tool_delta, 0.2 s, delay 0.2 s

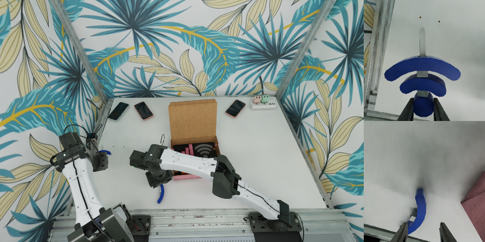R -106 805 289, 0 100 -1, 90 0 44, 38. L -349 690 329, -7 91 40, 98 -1 20, 23. Camera 859, -1 78 62, 100 2 0

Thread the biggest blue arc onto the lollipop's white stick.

R500500501500500500501 L501498498501500500489
